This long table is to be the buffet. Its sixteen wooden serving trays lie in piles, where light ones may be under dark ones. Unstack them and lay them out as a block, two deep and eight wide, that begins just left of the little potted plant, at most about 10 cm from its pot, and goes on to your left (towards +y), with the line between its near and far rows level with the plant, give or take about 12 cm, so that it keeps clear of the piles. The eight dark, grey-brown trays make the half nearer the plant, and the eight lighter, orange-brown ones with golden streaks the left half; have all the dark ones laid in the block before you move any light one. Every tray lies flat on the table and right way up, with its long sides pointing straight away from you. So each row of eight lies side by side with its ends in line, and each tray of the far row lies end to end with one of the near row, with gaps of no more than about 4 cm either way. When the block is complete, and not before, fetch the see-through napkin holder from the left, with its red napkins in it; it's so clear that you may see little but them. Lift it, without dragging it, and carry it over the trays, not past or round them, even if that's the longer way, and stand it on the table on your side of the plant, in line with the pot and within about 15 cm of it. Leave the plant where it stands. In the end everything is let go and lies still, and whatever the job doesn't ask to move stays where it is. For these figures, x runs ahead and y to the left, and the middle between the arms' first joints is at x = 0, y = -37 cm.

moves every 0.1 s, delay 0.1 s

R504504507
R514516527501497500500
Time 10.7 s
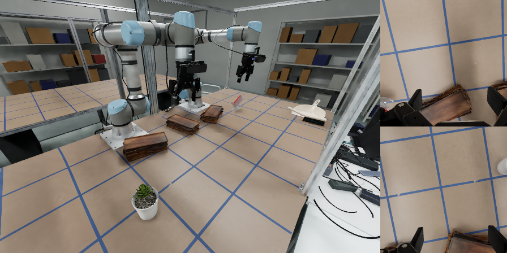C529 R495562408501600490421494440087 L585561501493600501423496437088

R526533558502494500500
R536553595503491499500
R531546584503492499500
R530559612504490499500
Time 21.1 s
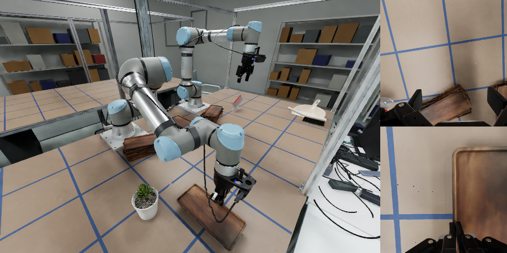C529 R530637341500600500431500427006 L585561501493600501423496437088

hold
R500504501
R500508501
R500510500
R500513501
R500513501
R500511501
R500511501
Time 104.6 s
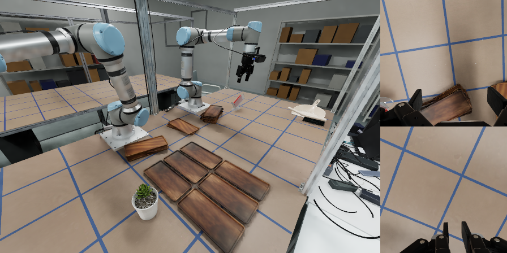C529 R353579325499600501406499534022 L585561501493600501423496437088

R386481567500519500500
R414486554500515500500
R397482575499519500500
R387480595499522500500
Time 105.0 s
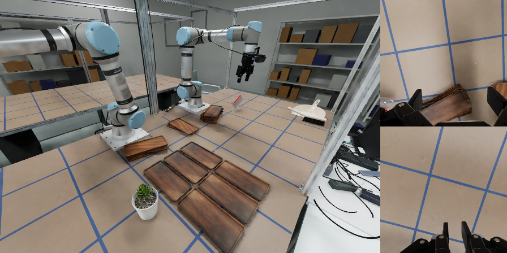C529 R328575338499600501412499547022 L585561501493600501423496437088

R409483581499518500500
R406482596499520499500
R410481606500521499500
R432485586500517499500
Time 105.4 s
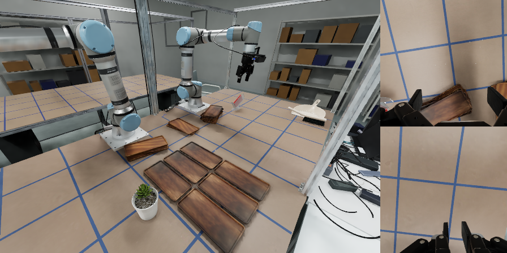C529 R303570358500600501421499561022 L585561501493600501423496437088

R434485594500518500500
R441485596500518500500
R446486599499518500500
R454487595499517500500
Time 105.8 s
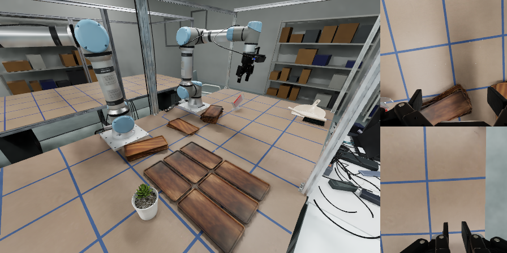C529 R286567381500600501431500572022 L585561501493600501423496437088

R464489582499515500500
R476492561500511500500
R486495540500507500500
R493497523500504500500
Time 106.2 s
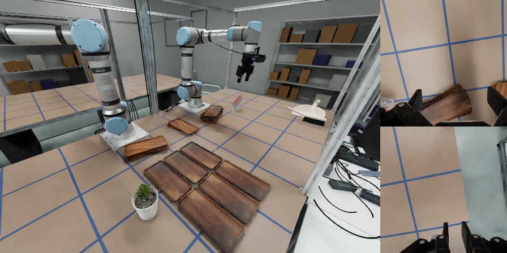C529 R275564401500600500441500580022 L585561501493600501423496437088

R497499512
R499500506
R500500503
hold
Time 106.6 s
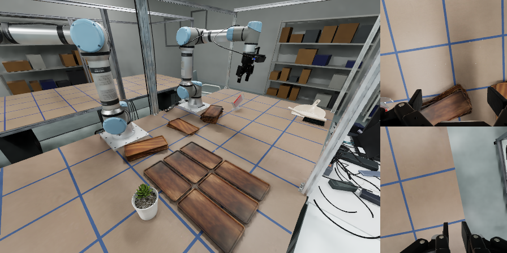C529 R274563405500600500443500582022 L585561501493600501423496437088

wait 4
L500501501
L499504505500503500500
L497509510500507500500
L494515517499512499500
L491521524499517499500
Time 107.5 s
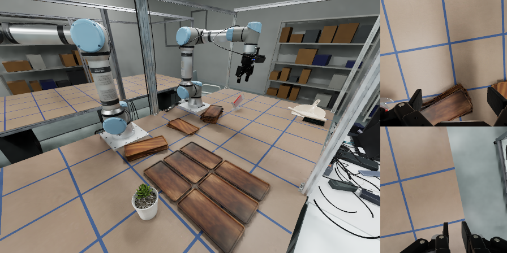C529 R274563405500600500443500582022 L585562502493600502421496438088

L489528531498521499500
L486534538498525499500
L482541543498528499500
L478546546498531499500
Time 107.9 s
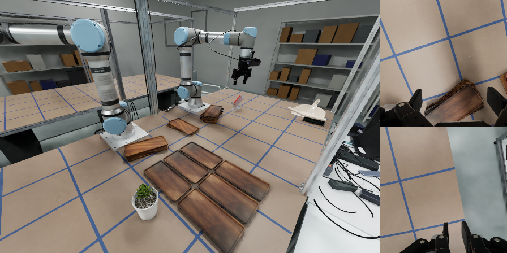C529 R274563405500600500443500582022 L582568509494600501412496452088

L475551549498534498500
L472555550498535498500
L469557551498536498500
L467559551498536498500
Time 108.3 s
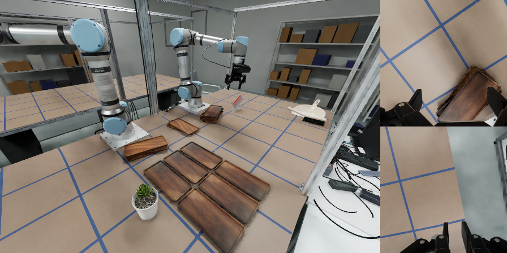C529 R274563405500600500443500582022 L576580520496600501403496478088

L466560549499536498500
L465560547499535498500
L465558543499533498500
L467555540499530498500
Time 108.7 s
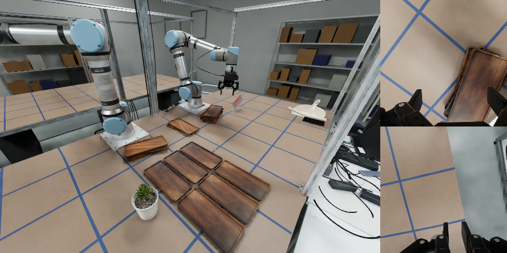C529 R274563405500600500443500582022 L568594532498600501400498508088

L469550535499527498500
L473543530499523499500
L478535523499519499500
L484526517500514499500
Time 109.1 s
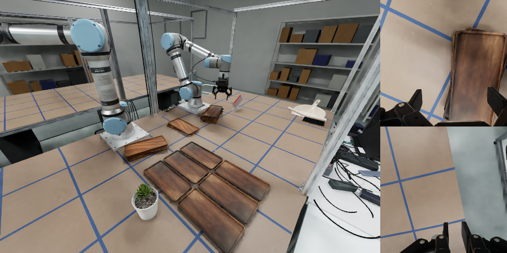C529 R274563405500600500443500582022 L561606541499600500405499531088

L489517510500509499500
L494510506500505500500
L497505503
L499502502
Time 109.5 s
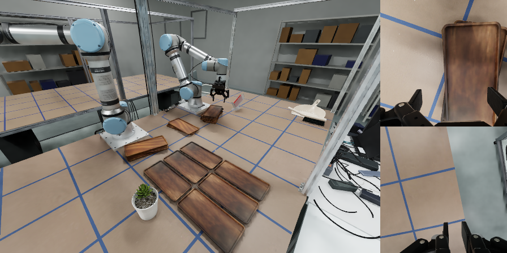C529 R274563405500600500443500582022 L558611544500600500408500539088

hold
hold
hold
hold
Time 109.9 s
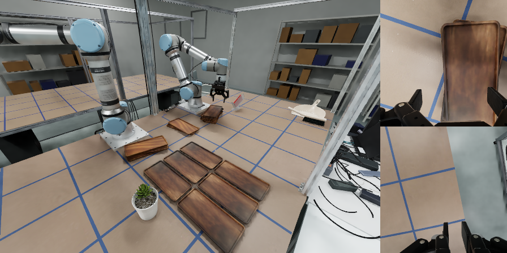C529 R274563405500600500443500582022 L557611544500600500408500540088

L501505500500500500460
L504511499500499500460
L506515499500499500460
L507519499
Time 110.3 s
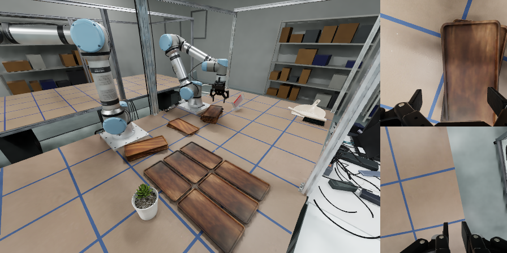C529 R274563405500600500443500582022 L558612544500600500408500540082

L507521499500499500460
L507522499500499500460
L506522499500499499473
L505522499500499499474
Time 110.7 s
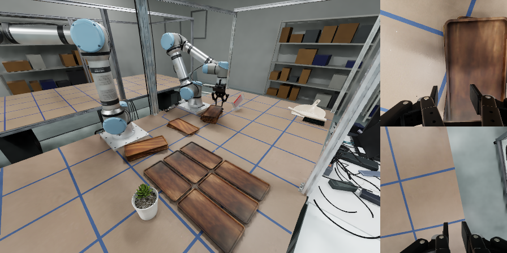C529 R274563405500600500443500582022 L559617544500600500408499539044

L504523499500499499482
L504523499500499500494
L503518500
L502517500
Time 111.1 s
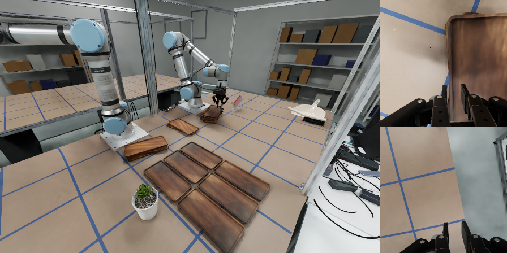C529 R274563405500600500443500582022 L560623544500600500408500538022

L502516500
L501514500
L501514500
L501513500
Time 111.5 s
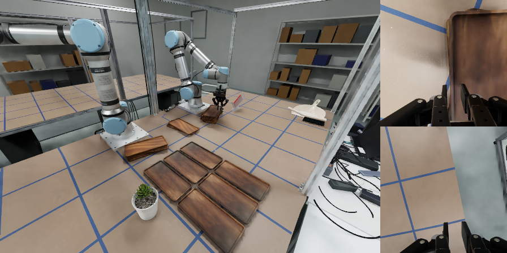C529 R274563405500600500443500582022 L561627544500600500408500538022

L500511499
L500510499
L500509499
L500508499
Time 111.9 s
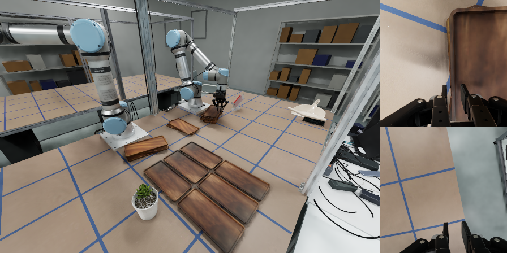C529 R274563405500600500443500582022 L561629544500600500408500538022

L500506500
L500504500500499500478
L500503500500499500478
L500502500500499500478
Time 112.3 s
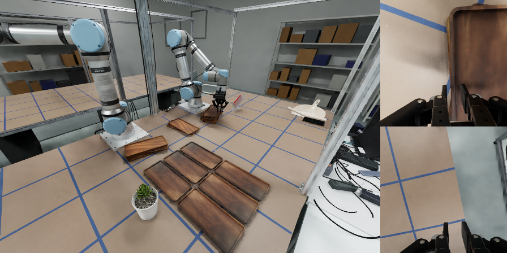C529 R274563405500600500443500582022 L561631544500600500408500538022

hold
L501499500500500500488
L500497500500500500494
L500490500500500500494
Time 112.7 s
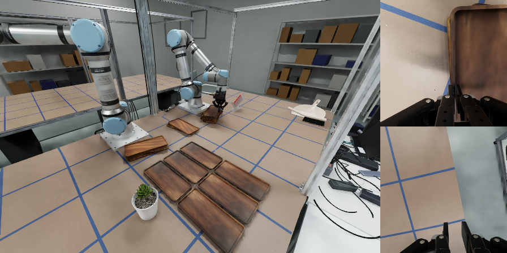C529 R274563405500600500443500582022 L561631544500600500407500538006

L500485500500500500494
L501479499
L501482499
L501487499
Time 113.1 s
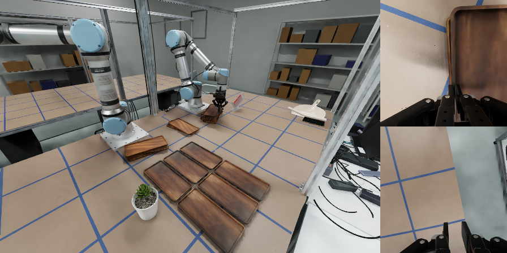C529 R274563405500600500443500582022 L560629544499600500407499537006

L501492499
L501495499
L501497499
L501498499
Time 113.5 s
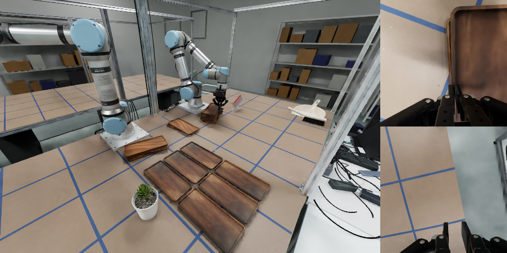C529 R274563405500600500443500582022 L560626544499600500407499537006

L501498499
hold
hold
hold
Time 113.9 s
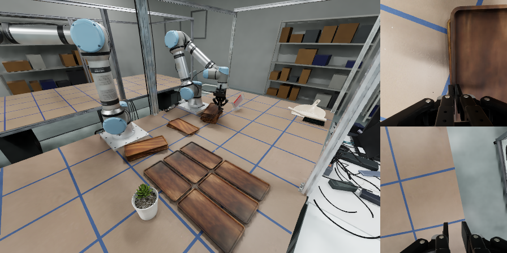C529 R274563405500600500443500582022 L561626543500600500407500537006

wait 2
L501499499
L506496494500498500494
L514491487500495500494
L524485478501492500494
L534480467501489500494
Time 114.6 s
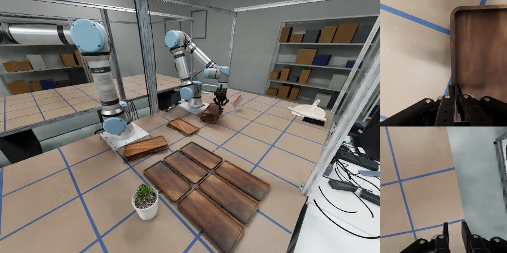C529 R274563405500600500443500582022 L562625542500600500407500536006

L543475455501486500494
L551472443501483500494
L556471431501480500494
L561472420501477500494
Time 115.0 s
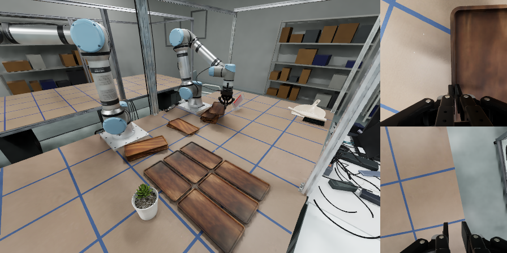C529 R274563405500600500443500582022 L572619532500600501403500525006

L563475408501475500494
L562480397501473500494
L560486387501471500494
L555493379500470500494
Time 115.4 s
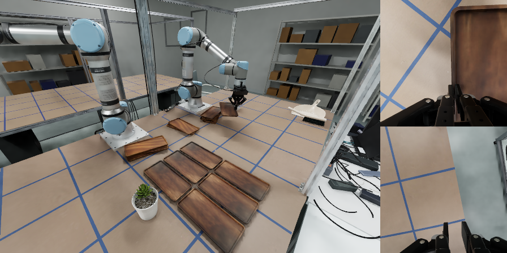C529 R274563405500600500443500582022 L587612511500600501400500505006

L540498406500477500494
L534504401500477500494
L529511396500476500494
L525518385500473500494
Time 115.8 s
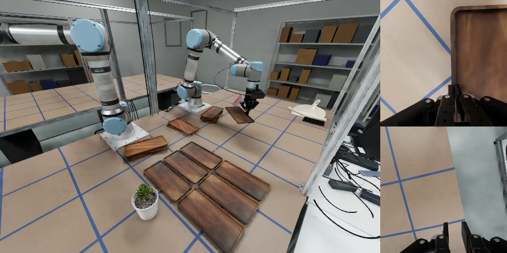C529 R274563405500600500443500582022 L599611486500600501401500483006

L519525376500471500494
L510532374500471500494
L504527404500478500494
L497531407500478500494
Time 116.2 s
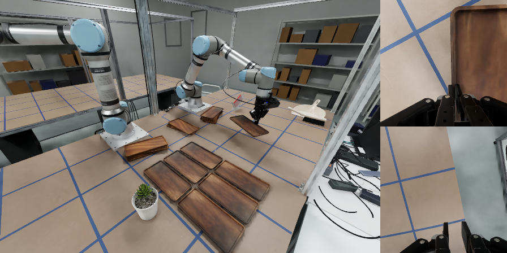C529 R274563405500600500443500582022 L605615457499600501408500461006

L491535411500479500494
L486539409500478499494
L481543410500478499494
L478543417500479499494
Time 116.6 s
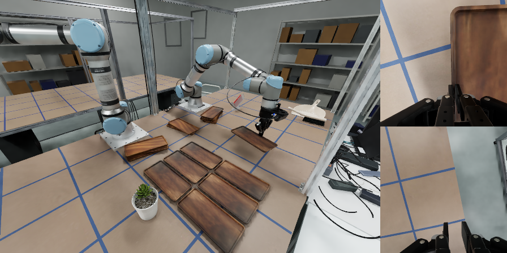C529 R274563405500600500443500582022 L604623435500600501416500445006

L476542427500481500494
L477537439500484500494
L479531453500487500494
L484524467500491500494
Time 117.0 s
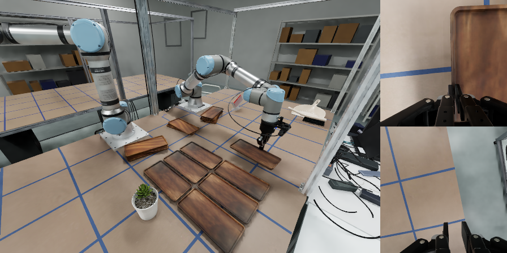C529 R274563405500600500443500582022 L599632416500600500426500432006

L489516479500494500494
L494510489500496500494
L497506494
L499504498
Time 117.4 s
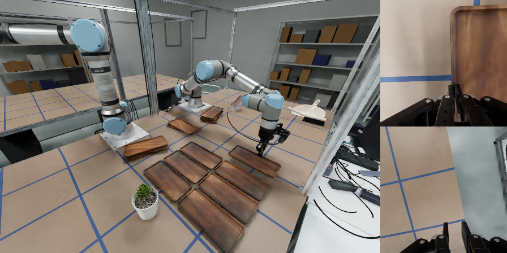C529 R274563405500600500443500582022 L596637410500600500431500428006

L500503499
L500502500
L500502500
hold
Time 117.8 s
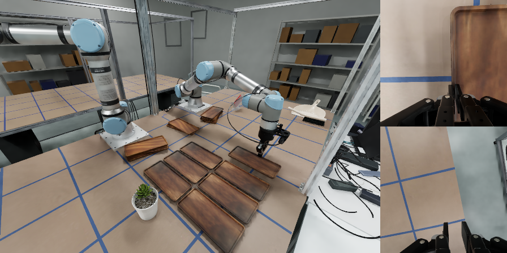C529 R274563405500600500443500582022 L595637410500600500431500427006

hold
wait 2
L500504500
L500508500
L500509500
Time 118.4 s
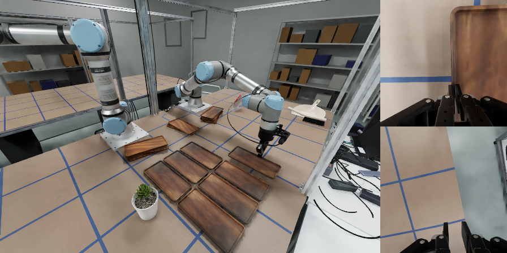C529 R274563405500600500443500582022 L595638410500600500431500427006

L500512500
L500513501
L500512501
L500511501
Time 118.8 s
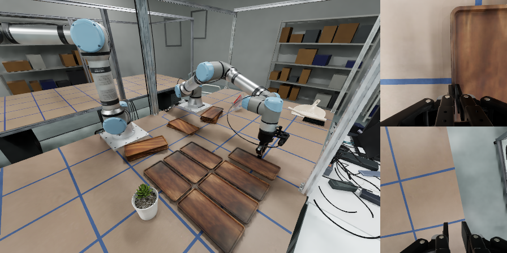C529 R274563405500600500443500582022 L595640410500600500431500427006

L500510500
L500508500
L500506500
L500505501500501500516
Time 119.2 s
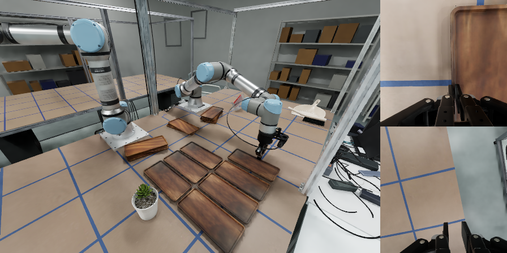C529 R274563405500600500443500582022 L595642410500600500431500427006

L500503501500501500516
L500502501500501500516
L500502500500500500516
L500499500500500500510
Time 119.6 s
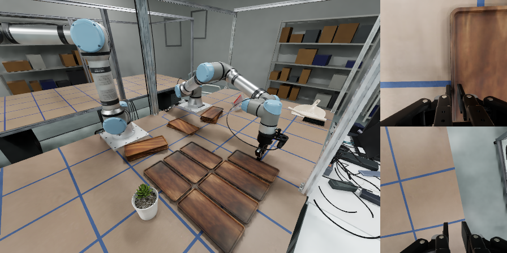C529 R274563405500600500443500582022 L595643410500600500431500428017

L500497500
L500491500
L500485500
L500479500
L501480499
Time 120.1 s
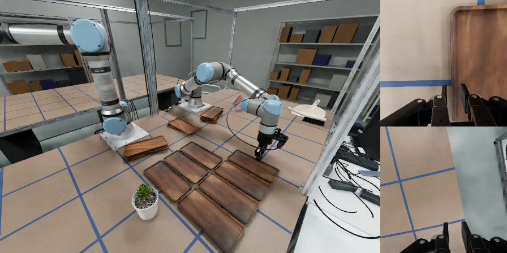C529 R274563405500600500443500582022 L595642410500600501431500428022

L501484499
L501489499
L501493500
L500494500
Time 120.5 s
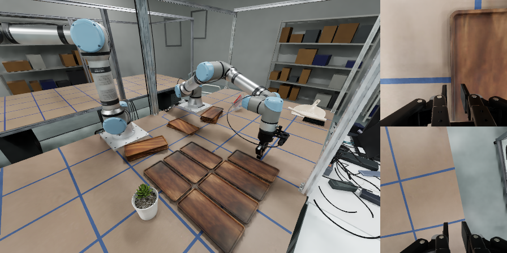C529 R274563405500600500443500582022 L595639410500600501431500428022

L500496500
L500497500
hold
hold
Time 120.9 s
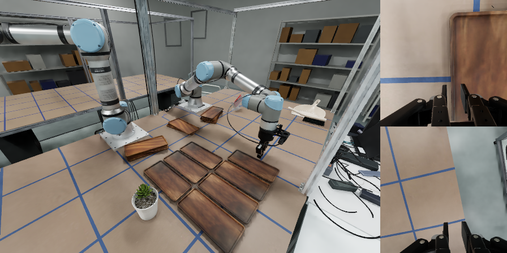C529 R274563405500600500443500582022 L595638410500600500431500428022

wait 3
L501500502
L504495507500502500500
L508487516500505500500
L513477528500508500500
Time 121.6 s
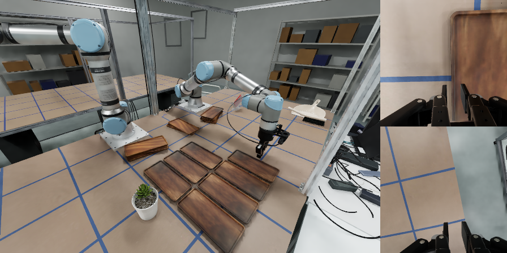C529 R274563405500600500443500582022 L595638410500600501431500428022

L517467542500512500500
L519459556500515500500
L520452570500518500500
L518448583500521500500
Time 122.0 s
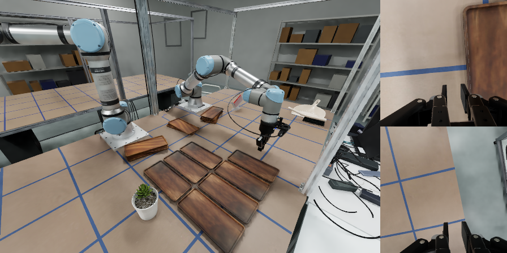C529 R274563405500600500443500582022 L599631420500600501425500434022

L515446596501523501500
L509446608501526501500
L501448618501528501500
L498462593500522500500
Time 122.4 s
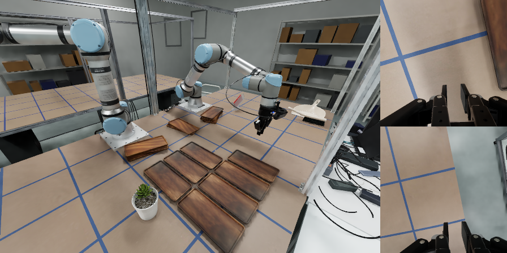C529 R274563405500600500443500582022 L603618442500600501414500450022

L491466599500523500500
L483471605500524500500
L473474618500526500500
L463479627500529500500
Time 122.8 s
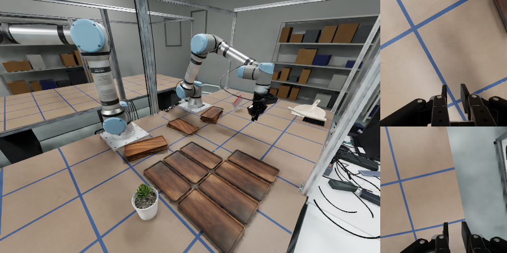C529 R274563405500600500443500582022 L601608467500600502405500468022

L468487600500523500500
L461494600499524500500
L454502600499524501500
L445509605499526501500
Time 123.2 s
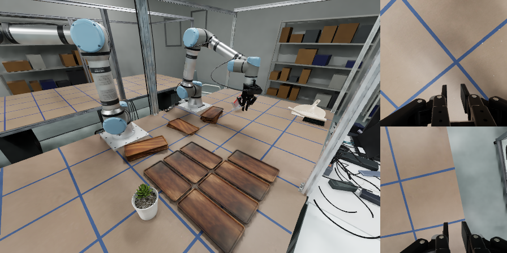C529 R274563405500600500443500582022 L592604494500600502401500489022

L438517607499527500500
L433524603499527500500
L432531595499526500500
L433536585499525500500
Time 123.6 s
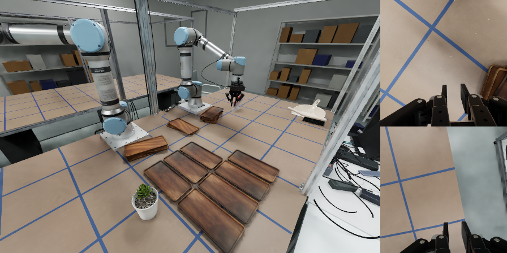C529 R274563405500600500443500582022 L578607519500600501401500511022

L437538573499523500500
L443538561499520500500
L451535550499517500500
L461529538500513500500
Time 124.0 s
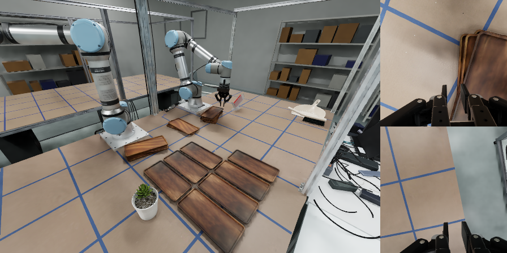C529 R274563405500600500443500582022 L562616538500600500404500530022

L472522527500510500500
L483514516500506500500
L490508509500504500500
L495504504
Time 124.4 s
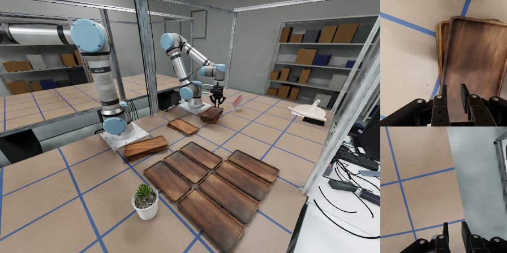C529 R274563405500600500443500582022 L554621545500600500408500538022

L498502502
hold
hold
hold
